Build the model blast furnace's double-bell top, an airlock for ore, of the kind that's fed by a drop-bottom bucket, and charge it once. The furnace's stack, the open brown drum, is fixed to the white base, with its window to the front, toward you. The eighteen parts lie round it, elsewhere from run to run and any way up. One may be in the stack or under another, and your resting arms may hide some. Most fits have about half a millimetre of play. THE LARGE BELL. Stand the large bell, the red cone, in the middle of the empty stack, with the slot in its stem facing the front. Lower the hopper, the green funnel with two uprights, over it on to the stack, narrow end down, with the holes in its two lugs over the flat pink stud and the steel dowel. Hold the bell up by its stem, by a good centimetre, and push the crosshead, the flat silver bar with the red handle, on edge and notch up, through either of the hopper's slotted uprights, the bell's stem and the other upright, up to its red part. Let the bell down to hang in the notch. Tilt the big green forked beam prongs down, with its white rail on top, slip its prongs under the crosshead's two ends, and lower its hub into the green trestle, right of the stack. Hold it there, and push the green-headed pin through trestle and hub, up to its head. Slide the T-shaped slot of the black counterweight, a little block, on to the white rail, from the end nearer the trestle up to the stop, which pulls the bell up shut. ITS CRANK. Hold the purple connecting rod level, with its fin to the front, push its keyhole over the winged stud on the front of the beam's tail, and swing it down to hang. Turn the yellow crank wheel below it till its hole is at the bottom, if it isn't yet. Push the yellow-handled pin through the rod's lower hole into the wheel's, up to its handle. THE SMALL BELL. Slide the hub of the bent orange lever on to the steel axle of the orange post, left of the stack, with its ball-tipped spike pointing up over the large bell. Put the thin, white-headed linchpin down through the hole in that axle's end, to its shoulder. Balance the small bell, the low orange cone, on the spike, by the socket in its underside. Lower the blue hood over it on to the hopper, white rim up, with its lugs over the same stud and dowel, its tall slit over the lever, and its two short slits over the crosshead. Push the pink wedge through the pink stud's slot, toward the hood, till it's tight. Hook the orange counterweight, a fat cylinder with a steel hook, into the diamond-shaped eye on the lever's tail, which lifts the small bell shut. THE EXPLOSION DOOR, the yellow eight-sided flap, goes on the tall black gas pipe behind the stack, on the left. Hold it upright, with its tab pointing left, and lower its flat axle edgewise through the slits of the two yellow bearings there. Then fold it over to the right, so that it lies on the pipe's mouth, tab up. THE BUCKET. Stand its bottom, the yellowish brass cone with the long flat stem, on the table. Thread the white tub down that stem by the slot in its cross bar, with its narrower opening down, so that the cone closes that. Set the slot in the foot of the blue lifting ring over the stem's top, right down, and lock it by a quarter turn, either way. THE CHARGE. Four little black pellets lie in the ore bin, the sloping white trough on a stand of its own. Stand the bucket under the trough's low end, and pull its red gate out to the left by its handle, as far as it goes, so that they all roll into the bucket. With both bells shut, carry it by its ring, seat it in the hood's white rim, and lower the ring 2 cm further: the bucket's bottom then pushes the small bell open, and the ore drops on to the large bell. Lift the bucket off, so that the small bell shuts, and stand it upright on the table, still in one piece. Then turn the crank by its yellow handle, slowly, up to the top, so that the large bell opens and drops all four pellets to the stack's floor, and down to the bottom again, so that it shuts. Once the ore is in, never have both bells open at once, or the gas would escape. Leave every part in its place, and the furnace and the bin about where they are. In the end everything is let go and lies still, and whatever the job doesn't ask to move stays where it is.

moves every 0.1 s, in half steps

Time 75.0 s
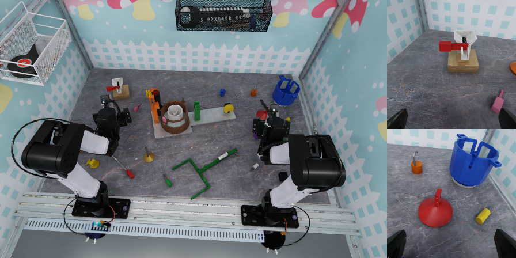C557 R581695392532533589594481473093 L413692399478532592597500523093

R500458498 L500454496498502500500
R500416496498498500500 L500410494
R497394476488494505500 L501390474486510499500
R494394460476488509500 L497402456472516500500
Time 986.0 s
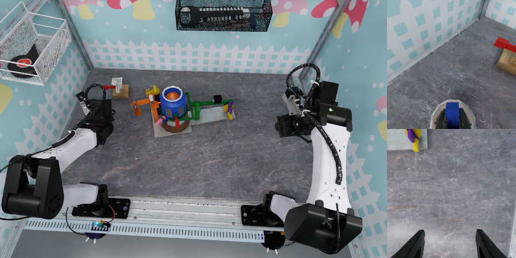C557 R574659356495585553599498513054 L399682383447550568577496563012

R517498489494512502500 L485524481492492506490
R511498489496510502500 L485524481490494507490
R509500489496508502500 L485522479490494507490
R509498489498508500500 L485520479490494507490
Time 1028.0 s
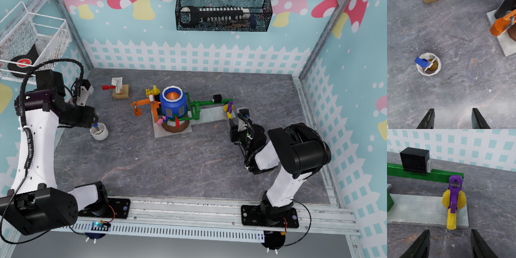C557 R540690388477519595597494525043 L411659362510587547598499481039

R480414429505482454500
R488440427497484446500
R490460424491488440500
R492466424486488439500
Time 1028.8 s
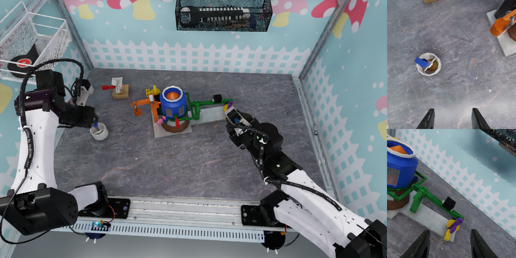C557 R530657364462516591576450540043 L411659362510587547598499481039

R482510465500492438500
R475548491503494444500
R469564510507494450500
R469564522512496459500
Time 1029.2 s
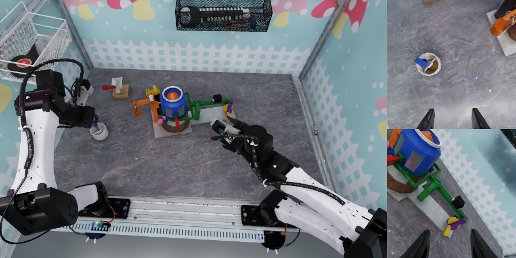C557 R524666361460526588556431546043 L411659362510587547598499481039

R465558526518494467500
R460542528522492473500
R458526528527492478500
R452520531529490480500
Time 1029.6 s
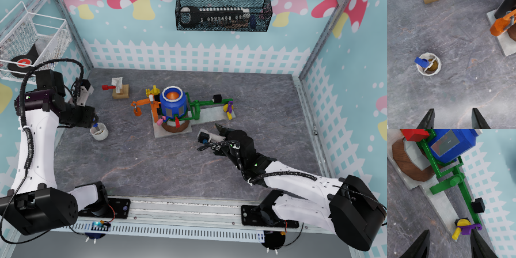C557 R518682364459532586538421548043 L411659362510587547598499481039

R450522531529490480500
R456516529527492482500
R456516529527490482500
R454516531527490482500
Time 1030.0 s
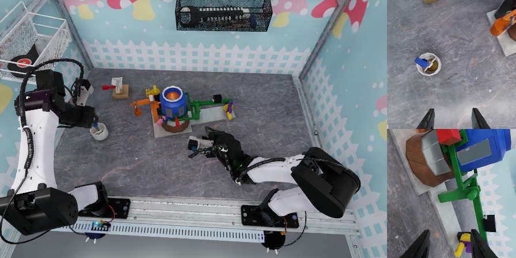C557 R511692367457532584522413544043 L411659362510587547598499481039

R465508526523494489500
R463504524521494489500
R463492526524494493500
R465494526520496495500
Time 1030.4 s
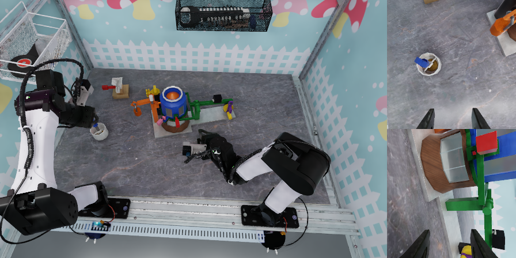C557 R506699369455531584511409540043 L411659362510587547598499481039

R467494526518496495500
R471488524516498497500
R473488522514498497500
R479492517512498497500
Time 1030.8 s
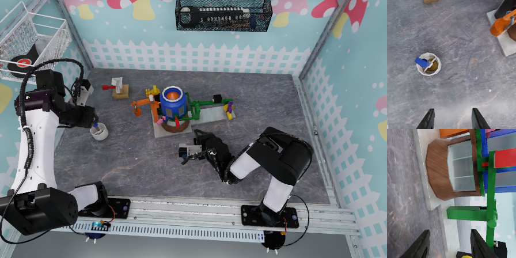C557 R503701371453529583506407536043 L411659362510587547598499481039

R483494517510500497500
R483496517510500497500
R481494517508500498500
R483494515508500498500
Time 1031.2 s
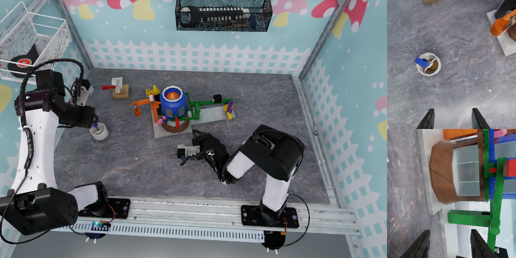C557 R501703372453529583503406534043 L411659362510587547598499481039

R487494513506500498500
R489496513506502498500
R491494513
R491492513
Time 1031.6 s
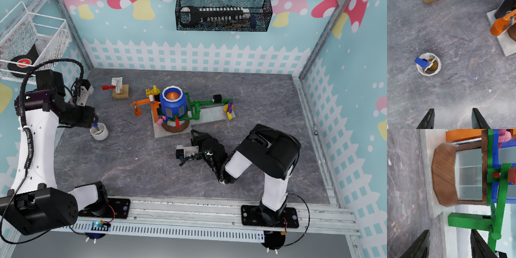C557 R500704372452529583500406533043 L411659362510587547598499481039

R495490512
R497490510
R497492510
R497492510
R497492510
R497492510
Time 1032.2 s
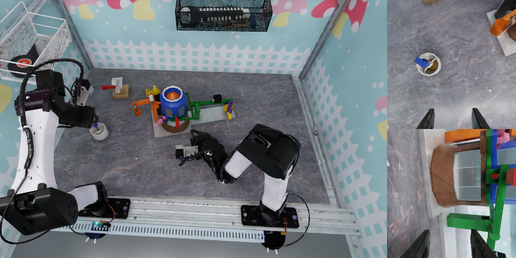C557 R500704372452528583501405532043 L411659362510587547598499481039

R497492510
R496494508
R498496506
R498496506
R498496506
R498496506
R498496506
R498496506
R498494506
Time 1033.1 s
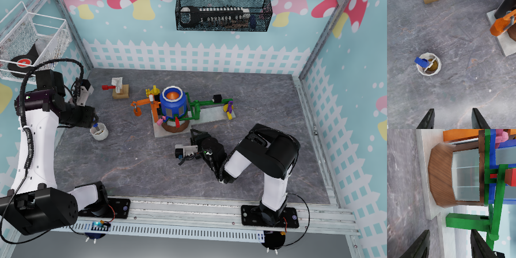C557 R500703373453527584501405532043 L411659362510587547598499481039

R498496506
R498498504
hold
hold
hold
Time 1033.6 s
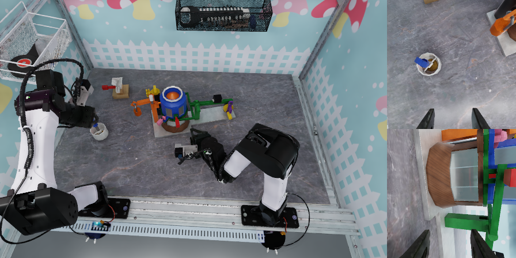C557 R499703373453527584501405531043 L411659362510587547598499481039

hold
hold
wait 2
R485486489500500500495
R471472480500500500495
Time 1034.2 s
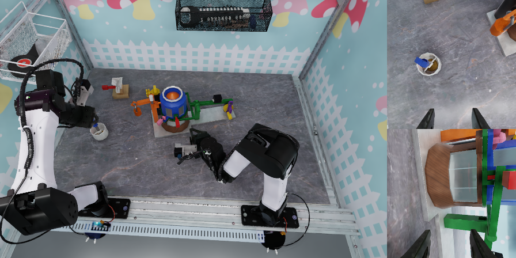C557 R498702373453527584501405531040 L411659362510587547598499481039

R460460472500500500495
R462450472500502502495
R469450476498504502495
R473456476496506500495
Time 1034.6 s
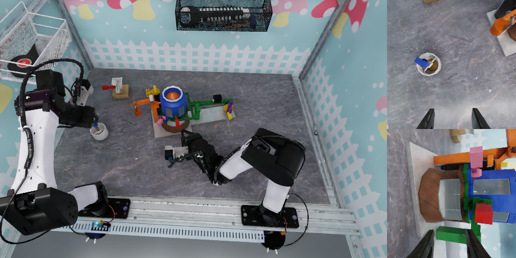C557 R489695368451525583501404529034 L411659362510587547598499481039

R479464485496506500495
R486466495496506500495
R496474506496506500495
R501476512496506500495
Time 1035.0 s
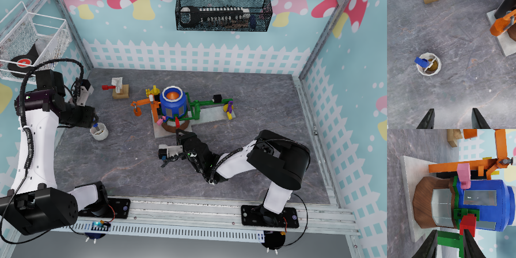C557 R485691367452526584500405530027 L411659362510587547598499481039

R503478512496504502495
R505478514496504502495
R507478512498504504495
R507478510498502504495
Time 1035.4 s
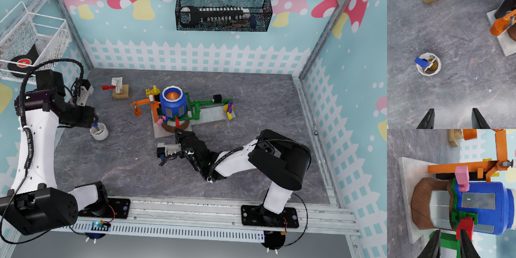C557 R485691367453528584499405531020 L411659362510587547598499481039

R508480508498502506495
R508480508498502506495
R506478508500502506495
R506478508500502506495
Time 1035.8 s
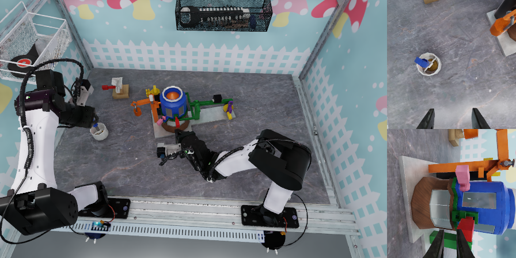C557 R485691368453528584498405531013 L411659362510587547598499481039

R506478508500502506495
R506478508500502506495
R506478508500502506495
R504480506500502506495
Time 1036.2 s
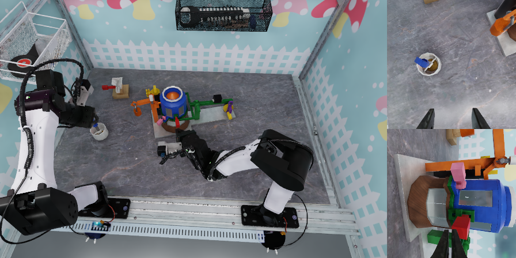C557 R485689368453527584500405530002 L411659362510587547598499481039

R502488502498500504495
hold
hold
hold
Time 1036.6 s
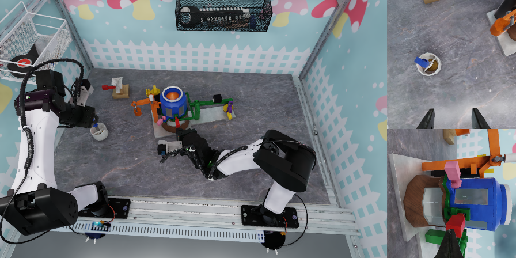C557 R486688369454527584500405531000 L411659362510587547598499481039

R500502500498500502509
hold
hold
hold
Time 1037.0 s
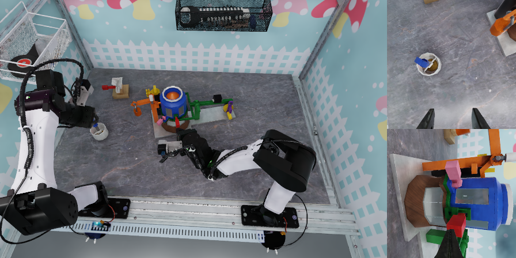C557 R486688369454527584501405531000 L411659362510587547598499481039

R498500504
R498500506
R499500510
R497502512
R495504512
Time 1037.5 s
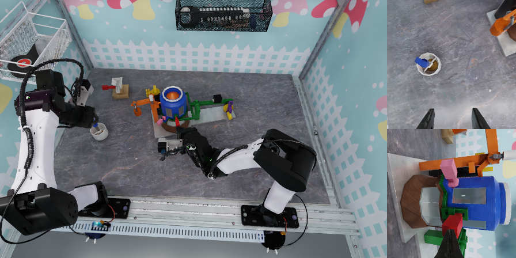C557 R486687370454526585503405531000 L411659362510587547598499481039

R495506512
R496510506
R496514504
R498516504
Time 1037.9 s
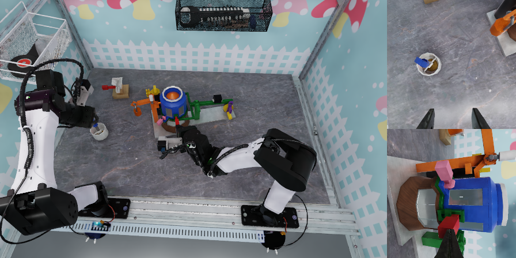C557 R485686371453526584503405531000 L411659362510587547598499481039

R498516504
R498516504
R498516504
R498516504
R500514502
R500508502
hold
